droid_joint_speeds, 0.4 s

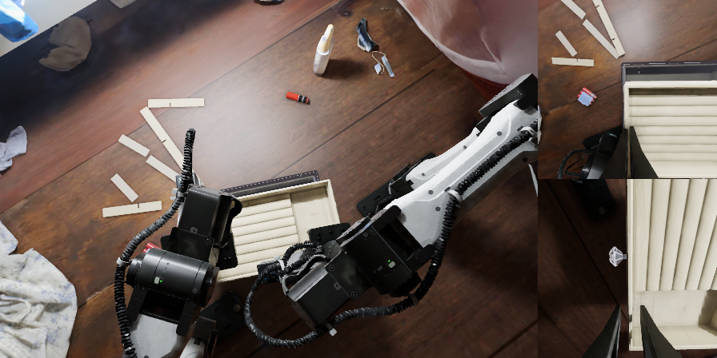R joints 95 75 68 -74 6 28, -5 -10 159, 9 15 -98, 92 -40 2, 24. L joints -50 58 58 -78 -5 -26, 126 126 165, 21 -9 -97, -39 -92 1, 3. Camera 46 56 856, 15 -10 -98, -56 -83 0

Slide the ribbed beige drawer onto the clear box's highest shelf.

[0.00, 0.00, -0.01, 0.01, 0.00, -0.01, 0.77, 0.00, 0.00, 0.00, 0.00, 0.00, 0.00, 1.00]
